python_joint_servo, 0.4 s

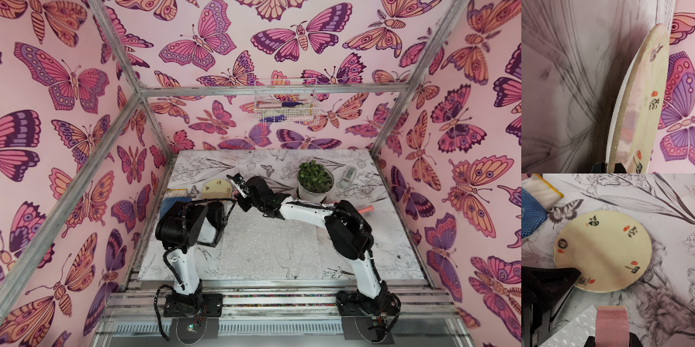R joints 51 123 90 1 1 -1, 388 158 125, 55 63 -54, 76 -65 1, 18. L joints -13 113 29 58 -19 -99, 412 270 15, 89 14 -44, 43 8 90, 5. Camera -117 60 895, 63 0 -78, -1 -100 -1
right.servo_j([0.887, 2.139, 1.564, 0.010, 0.024, -0.014])
right.gripper.move(0.018)
left.servo_j([-0.220, 1.981, 0.498, 1.006, -0.331, -1.729])
left.gripper.move(0.005)

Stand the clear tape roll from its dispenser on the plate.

right.servo_j([0.896, 2.144, 1.590, 0.036, 0.016, -0.011])
right.gripper.move(0.000)
left.servo_j([-0.219, 1.979, 0.497, 0.981, -0.328, -1.728])
left.gripper.move(0.000)
